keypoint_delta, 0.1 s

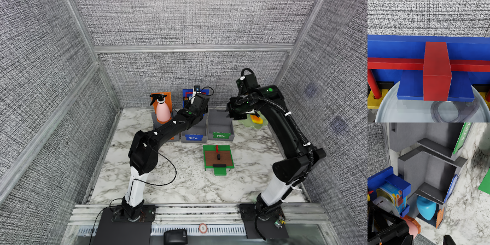R 212 537 528, -27 84 47, 11 51 -85, 25. L 59 582 662, 3 37 93, 100 0 -3, 82. Camera 856, -1 75 66, 100 2 0

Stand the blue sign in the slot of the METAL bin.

R500500500499497504500502497 L497511495459507499541506498
